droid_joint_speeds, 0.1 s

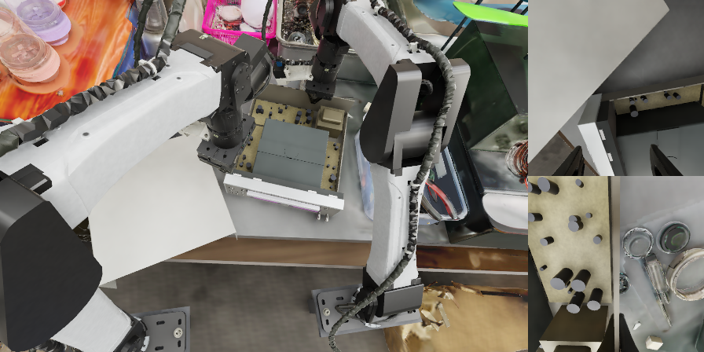R joints 4 136 128 -77 1 -67, 481 -202 85, 8 -2 -100, 94 -33 8, 2. L joints -36 106 91 -69 -3 -95, 304 21 132, 11 -2 -99, 86 -50 11, 61. Camera 32 13 585, 43 -11 -89, -12 -99 6

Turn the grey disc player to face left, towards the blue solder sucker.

[-0.02, 0.04, 0.08, -0.05, 0.01, 0.06, 1.00, -0.03, 0.06, 0.02, 0.08, 0.01, -0.17, 0.33]
